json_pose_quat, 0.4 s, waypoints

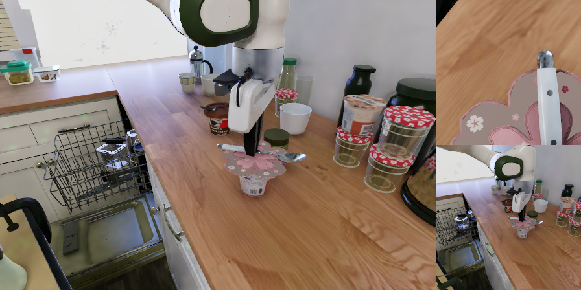R 502 -290 107, 0 0 -100, 95 33 0, 14. Camera 129 -542 384, 62 59 -51, 68 -73 -2
{"arm": {"position": [0.502, -0.290, 0.107], "rotation": [0.001, -0.581, -0.814, 0.000], "gripper": 0.014}}

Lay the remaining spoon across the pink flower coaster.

{"arm": {"position": [0.501, -0.289, 0.107], "rotation": [0.000, -0.581, -0.814, -0.001], "gripper": 0.010}}
